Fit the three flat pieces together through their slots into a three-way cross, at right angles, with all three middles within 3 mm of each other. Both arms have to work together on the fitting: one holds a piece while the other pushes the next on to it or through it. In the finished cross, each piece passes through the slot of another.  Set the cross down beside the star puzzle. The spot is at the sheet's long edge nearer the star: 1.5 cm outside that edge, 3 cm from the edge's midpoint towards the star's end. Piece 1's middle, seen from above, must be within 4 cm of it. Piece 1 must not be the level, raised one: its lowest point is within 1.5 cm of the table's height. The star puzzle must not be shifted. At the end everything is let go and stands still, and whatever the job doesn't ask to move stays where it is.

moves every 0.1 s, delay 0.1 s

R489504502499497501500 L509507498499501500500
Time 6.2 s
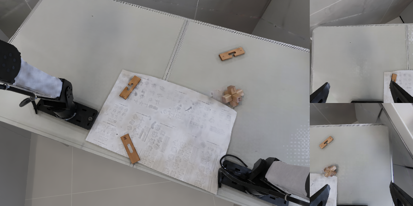C568 R607602322518588544594498465092 L439602385516589542594500465092

R478508504499495502500 L518514495497501499500
R467512505498492503500 L526520492497502499500
R461511505499492503500 L528520490497500499500
R464509504499493502500 L525517489498499499500
R464510504499494502500 L524517487499498499500
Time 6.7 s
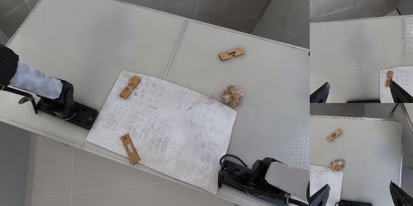C568 R594607324508591541597502477092 L450612381518592534591498459092

R465512504499494501500 L524518485499498499500
R463514504499493501500 L525521482498499499500
R476508503500497500500 L516512489
R476508502500497500500 L515513487500497499496
R472510504500496500500 L517515485501498499495
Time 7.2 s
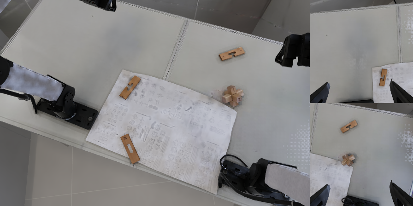C568 R580613325501592538599504488092 L459621375518594530590496457091

R465513503498494501500 L521521479499499499500
R476509503499497500500 L514513486
R476509503500498500494 L512514485500498499495
R471513504499497499494 L514516482501498500495
R464516503498495500500 L516521476500499500500
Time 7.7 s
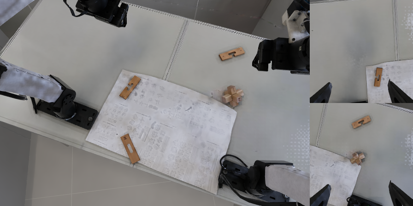C568 R566619326495594535600505498087 L467630367518595526589496454084

R476512503 L511514484
R476513502499498499500 L508514484501497499495
R471515502499497498500 L509517480502498499495
R464518501498496498500 L511522474501499500500
R476514502 L507515483
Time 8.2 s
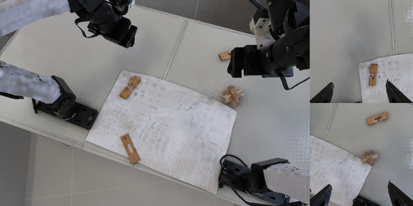C568 R552625325492595531599506508087 L472640357516596524587497451079

R477514500499499499494 L505515483502498500495
R472514499500498499494 L505518480503498499495
R464518497499496498500 L504523474502499500500
R475514498 L502515483502498499500
R476514497499499498500 L501515484502498499494
